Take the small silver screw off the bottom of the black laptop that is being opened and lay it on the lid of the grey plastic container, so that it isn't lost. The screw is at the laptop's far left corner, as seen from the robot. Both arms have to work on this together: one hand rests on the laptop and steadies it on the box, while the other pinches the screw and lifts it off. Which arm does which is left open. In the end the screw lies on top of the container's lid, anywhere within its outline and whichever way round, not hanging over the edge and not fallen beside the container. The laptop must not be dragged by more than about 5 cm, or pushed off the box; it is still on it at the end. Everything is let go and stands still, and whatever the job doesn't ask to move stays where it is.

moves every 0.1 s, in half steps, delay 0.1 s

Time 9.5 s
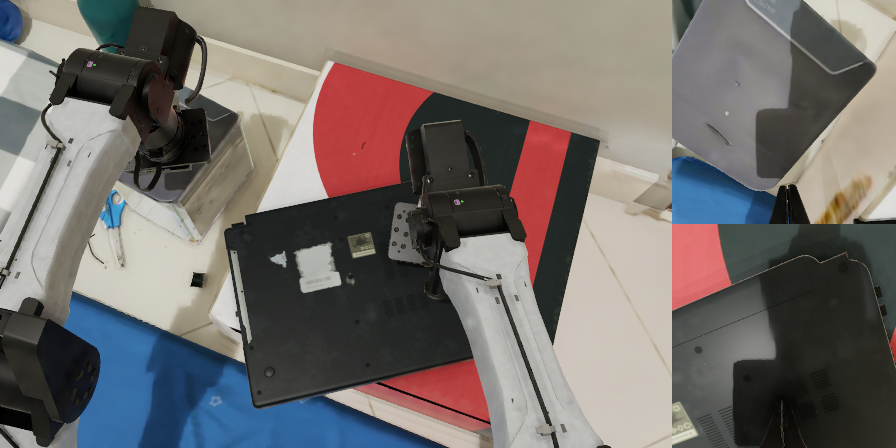C569 R531681313505596527599499484000 L448676342494597523599504511003

R499518492 L463500577521542493497
R499518492494500501500 L479488561519534494497
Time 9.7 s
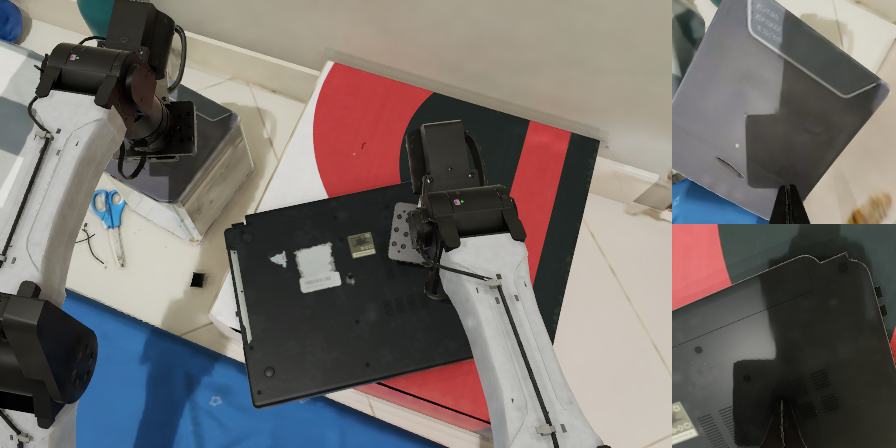C569 R531681313505596527599499484000 L444680346496597524600503503003

R499518492 L487486558522524495497
R499518492494500501500 L497484553522518495497
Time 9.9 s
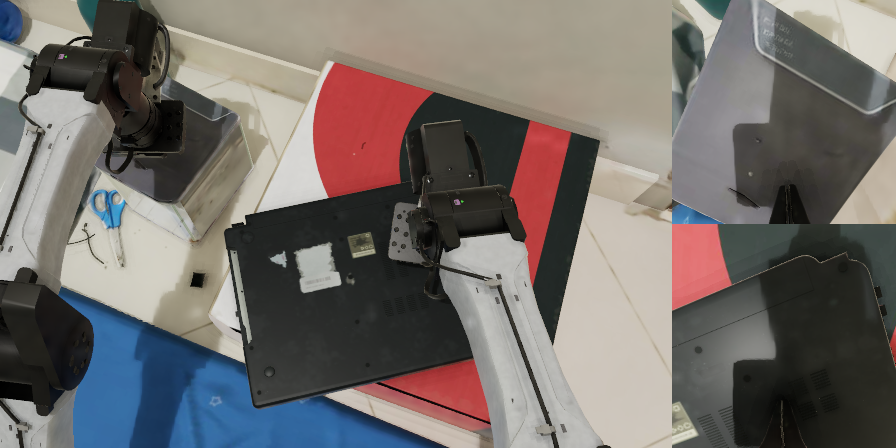C569 R531681313505596527599499484000 L441682349498597525600503498003

R499518492494500501500 L498488549522514495497
R499518492494500501500 L494492547519510494497
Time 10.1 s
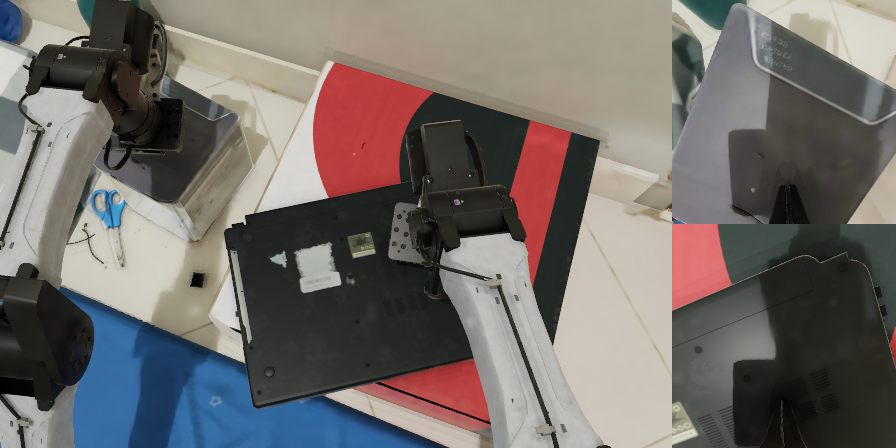C569 R531681313505596527599499484000 L442684351499596527600503495003

R499518492494500501500 L493484537517508494497
R499518492494500501500 L496486529514506496497
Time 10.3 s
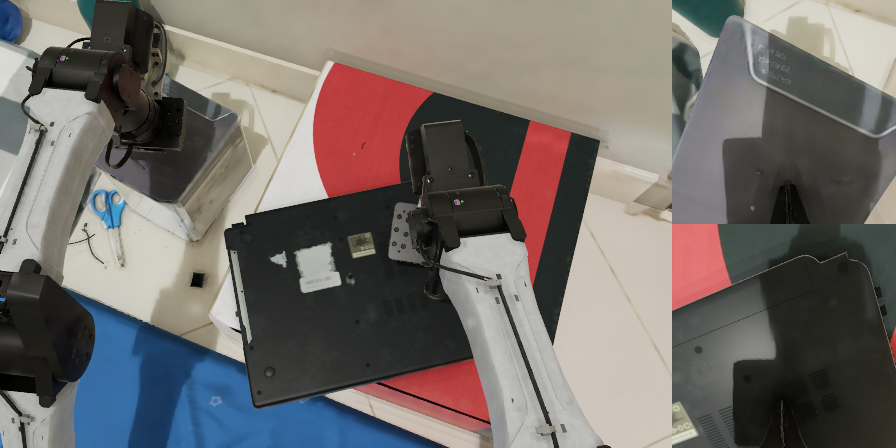C569 R531681313505596527599499484000 L441685353500596528600502494003

R499518492494500501500 L499490524510506497497
R499518492494500501500 L502494520508504497497
